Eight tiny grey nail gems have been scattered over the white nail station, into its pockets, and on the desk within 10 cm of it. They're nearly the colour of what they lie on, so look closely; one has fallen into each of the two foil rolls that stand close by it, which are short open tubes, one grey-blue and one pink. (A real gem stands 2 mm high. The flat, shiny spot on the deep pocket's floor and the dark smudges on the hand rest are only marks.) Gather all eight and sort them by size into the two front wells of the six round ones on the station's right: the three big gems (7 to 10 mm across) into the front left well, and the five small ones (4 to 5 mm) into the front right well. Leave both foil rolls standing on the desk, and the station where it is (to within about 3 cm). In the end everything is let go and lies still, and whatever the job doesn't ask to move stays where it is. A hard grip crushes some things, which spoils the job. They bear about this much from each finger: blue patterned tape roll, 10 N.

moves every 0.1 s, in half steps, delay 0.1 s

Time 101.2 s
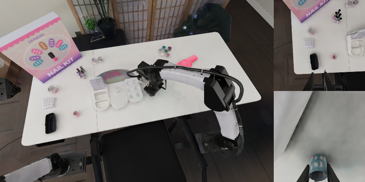C565 R526677329501600499567500574027 L392604299493589544599501514016

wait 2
R498492502
R498484502
R496474504
R493466505
R491470507
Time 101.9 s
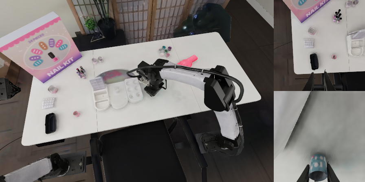C565 R527675329503600498567500574027 L392604299493589544599501514016

R491478505
R493482505
R493482505
R493482505
R493482505
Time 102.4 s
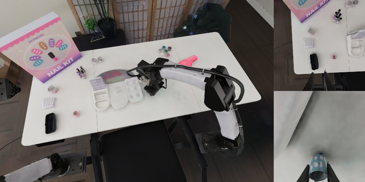C565 R527674329503600498567500574027 L392604299493589544599501514016

R493484505
R496488504
R498490502
R500492500
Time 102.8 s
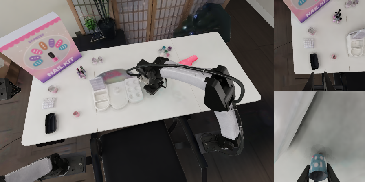C565 R526674329502600498567500574027 L392604299493589544599501514016

R500492500
R500492500
R500492500
R500492500
R500492500
R500494500
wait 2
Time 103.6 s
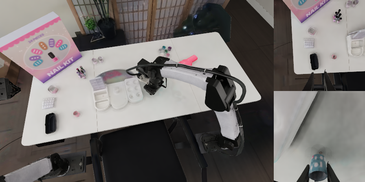C565 R526672329501600499567500574027 L392604299493589544599501514016

hold
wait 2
R514488485
R527476473
R541478456
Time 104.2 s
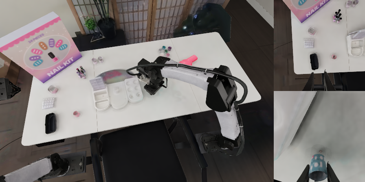C565 R528671328501600499567500574027 L392604299493589544599501514016

R548490446
R539514454
R530530465
R514542481
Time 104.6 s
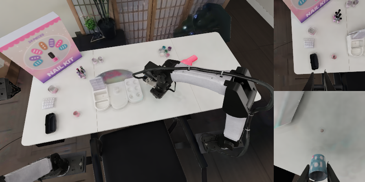C565 R534669321500600500566500575027 L392604299493589544599501514016

R507544489
R503542494
R505544492
R507538491494502495500
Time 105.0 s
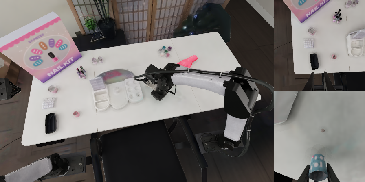C565 R534672321499600501566500575027 L392604299493589544599501514016

R507534491494502495500
R505530490494502495500
R507528491495502493500
R507528491495502493500
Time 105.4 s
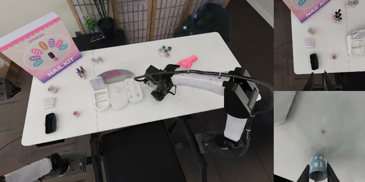C565 R535673321499600501566500575027 L392604299493589544599501514016

R505528490495502493500
R505528490494502495500
R505524492494502495500
R505514494
R500506498
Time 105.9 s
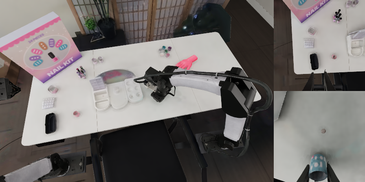C565 R535676320501600499567500574027 L392604299493589544599501514016

hold
hold
R500500500500500500521
R500500500500500500521
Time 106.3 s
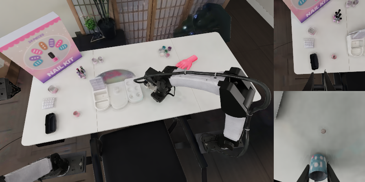C565 R535677320502600499567500574032 L392604299493589544599501514016

R500500500500500500511
hold
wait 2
R482488518500516500500
R466476539500534500500
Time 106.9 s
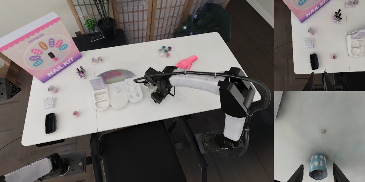C565 R535677320502600498568500573048 L392604299493589544599501514016

R448474557504546502495
R441478564505552507495
R452490554506546505495
R465500545504540504495
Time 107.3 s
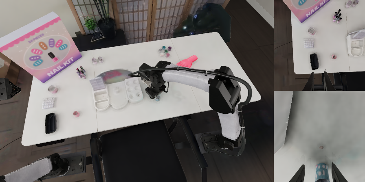C565 R527676327502600498582499558043 L392604299493589544599501514016

R483496532504528502495
R491490525504518504495
R496484520504510504495
R494484518504506504495
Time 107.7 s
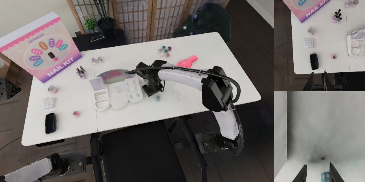C565 R525677328502600498587499549035 L392604299493589544599501514016

R494484518504504504495
R494484518504504504495
R497486514502502504495
R499492508500502502495
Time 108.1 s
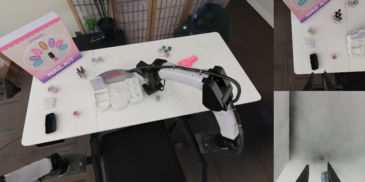C565 R525676330501600499588500548028 L392604299493589544599501514016

R500496504500500500495
R498498502500500500495
hold
hold
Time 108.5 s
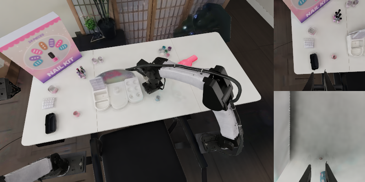C565 R524675331500600500588500547021 L392604299493589544599501514016

hold
hold
hold
hold
hold
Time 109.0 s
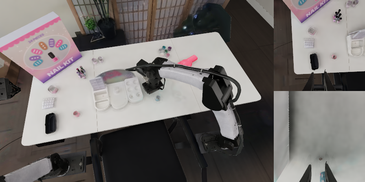C565 R525675331501600499588500547021 L392604299493589544599501514016

R503502506
R507504511
R507508511
R505510509
R502514504
R502518500
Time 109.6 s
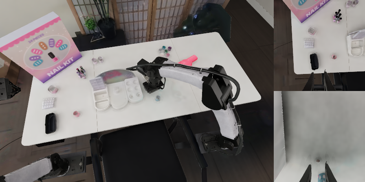C565 R526676332501600499589499546021 L392604299493589544599501514016

R502522498
R507528493498496498500
R511526489496496496500
R513526487495496493500
